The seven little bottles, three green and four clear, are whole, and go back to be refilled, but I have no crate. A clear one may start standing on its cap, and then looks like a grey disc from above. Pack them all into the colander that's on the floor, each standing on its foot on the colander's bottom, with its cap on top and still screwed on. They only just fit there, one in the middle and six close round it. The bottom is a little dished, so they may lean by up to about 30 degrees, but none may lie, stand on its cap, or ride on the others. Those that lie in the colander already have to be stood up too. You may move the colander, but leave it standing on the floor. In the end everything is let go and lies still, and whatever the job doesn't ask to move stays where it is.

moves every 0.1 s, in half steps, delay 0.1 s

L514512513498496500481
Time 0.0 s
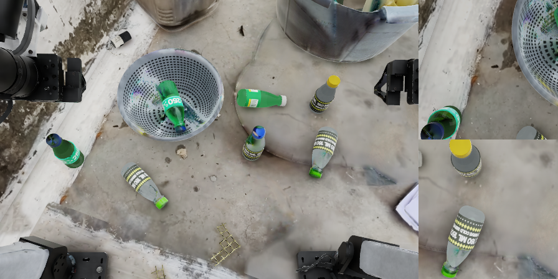C564 R589611330499590543600501500094 L436609328499588548600502500095

L527526525498494498481
L541542540496490498490
L546550549496486500500
L546552553498482500500
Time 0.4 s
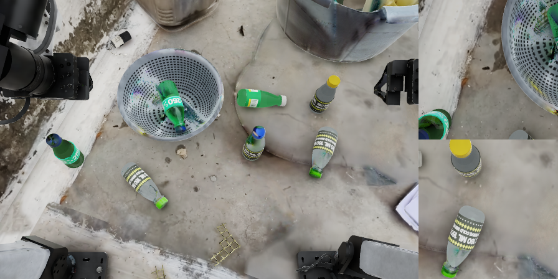C564 R589611330499590543600501500094 L441614331499589545600501500076

L546550553500480500500
L544550549500478500500
L544550549500478500500
L546554547500478500500
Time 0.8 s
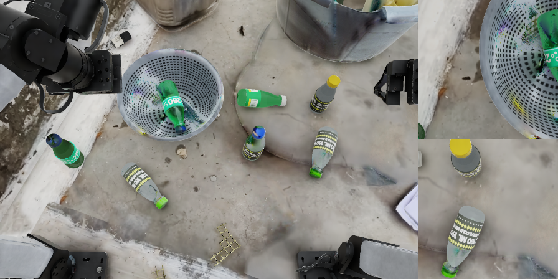C564 R589611330499590543600501500094 L450622339497590543600501506076

L546554547502478500500
L545554545502478500500
L545554545502480500500
L545554543502480502500
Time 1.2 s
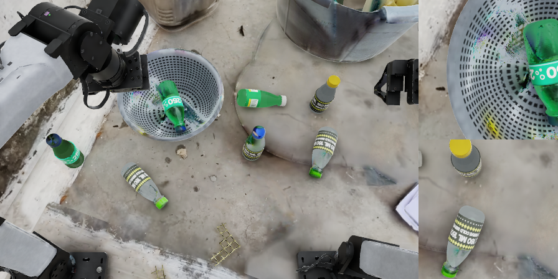C564 R589611330499590543600501500094 L459632345494591540599500513076

L545552545504480502500
L547548545506480499500
L548544547508480499500
L530526535508484499500
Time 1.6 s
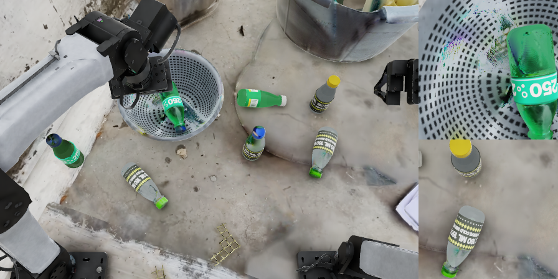C564 R589611330499590543600501500094 L468644351491592538598501521076

L528524531508484499500
L523520528508484501500
L525524529506486501500
L519520522504490504500
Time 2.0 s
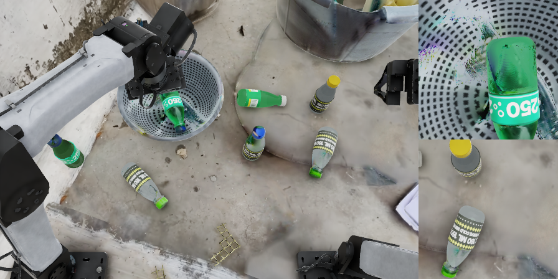C564 R589611330499590543600501500094 L472649355490591539597499526076

L512518517502490504500
L510512515504490504500
L512512515504492502500
L510514513502492504500
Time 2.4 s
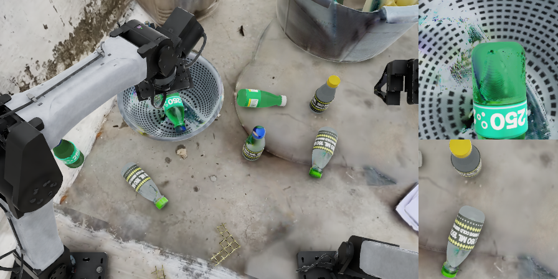C564 R589611330499590543600501500094 L475653357489591539596499529076

L508512513502494504500
L508510513502494504500
L507510511502494504500
L507510511502494504500
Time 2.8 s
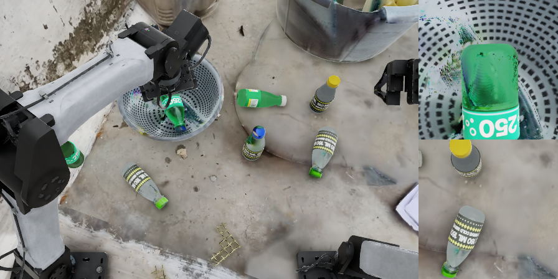C564 R589611330499590543600501500094 L477655359489591539595498531076

L503506508502494504500
L501504506503496506500
L496500504503496506500
L496500504503496506500
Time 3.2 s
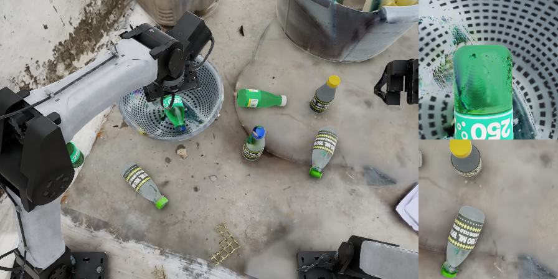C564 R589611330499590543600501500094 L478656359489591540595498531076

L496500504501496506500
L496500502501496506500
L496500500
L493502495
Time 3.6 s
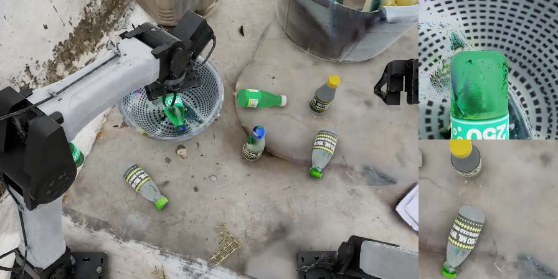C564 R589611330499590543600501500094 L479655360488590541595498532076

L494502497
L496502496
hold
hold
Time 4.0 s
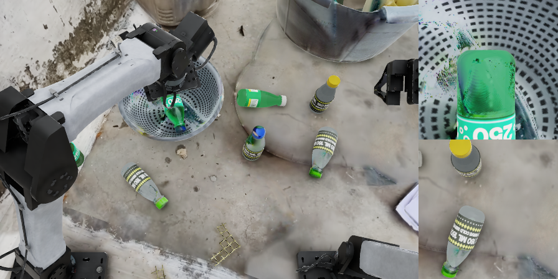C564 R589611330499590543600501500094 L478656360486590540594500533076

hold
L497528508502500500500
L494556517504498500500
L492562515
L494572517504498502500
L493566525506498499500
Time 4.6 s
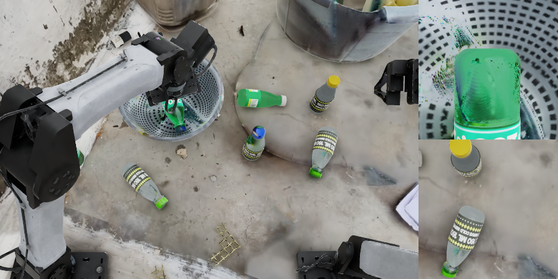C564 R589611330499590543600501500094 L478663360485590540594501533076

L493550523506498499500
L491546523
L490542521
L488542517
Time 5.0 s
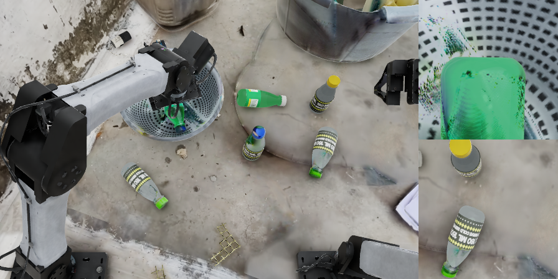C564 R589611330499590543600501500094 L478670362485590541594500534076

L487540514
L487536512
L489530511
L489528509
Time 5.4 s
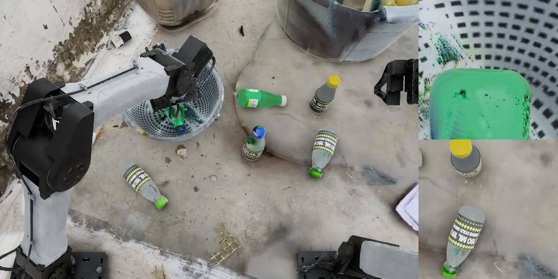C564 R589611330499590543600501500094 L477674364485589542594499535076

L489528507
L489530505
L488526503
L486524502
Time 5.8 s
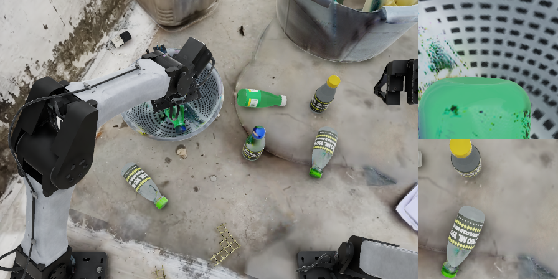C564 R589611330499590543600501500094 L477677366485589543594499535076

L486520502
L488518501500502500495
L488516499498502500495
L488516499498502502490
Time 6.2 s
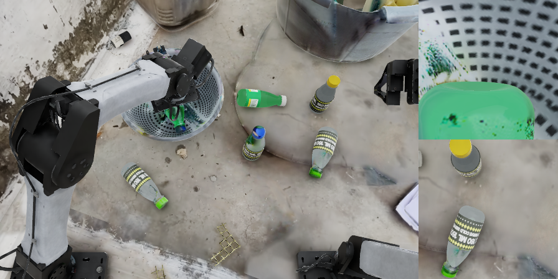C564 R589611330499590543600501500094 L477678366485589543594499535073

L490512499498502502490
L490512499498504502490
L490512499498502500490
L494508499498502500490
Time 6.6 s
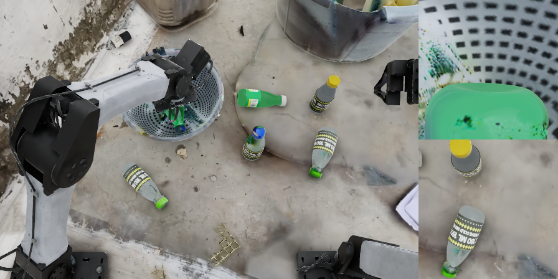C564 R589611330499590543600501500094 L476679366484589542594500535056

L500502500500502500490
L504500500500502498490
L504500500500500498490
L504500498500500498490
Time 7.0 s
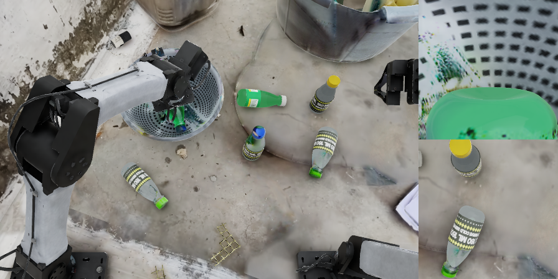C564 R589611330499590543600501500094 L475680366484589543594500534050

L504498498500500498495
L504500498500500498495
L504498498500500498495
L504498498500500498505
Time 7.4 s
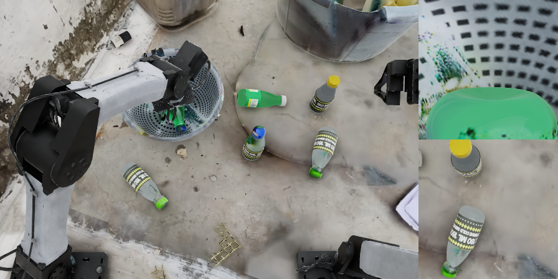C564 R589611330499590543600501500094 L475680366485589543594500534049

L504498498
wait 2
L502476498
L500452500
L502424498498498496500
L506396499499496490500
L512388499498492480500
L511392495495490474500
